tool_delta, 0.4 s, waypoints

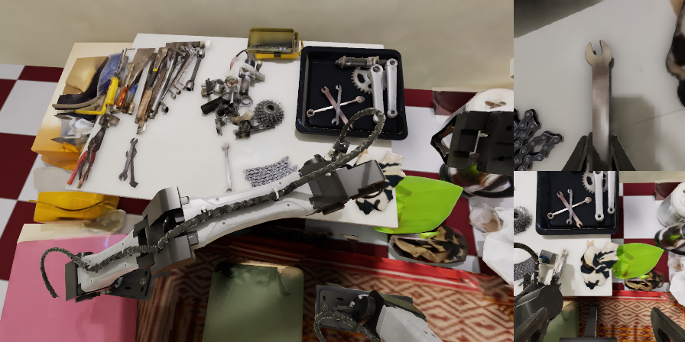R 282 309 140, 5 88 46, 99 1 -12, 93. L 125 593 168, 13 91 39, 90 6 -44, 23. Camera 618, -6 94 32, 100 6 0

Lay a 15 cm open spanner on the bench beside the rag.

R500500500 L500516504494503500477
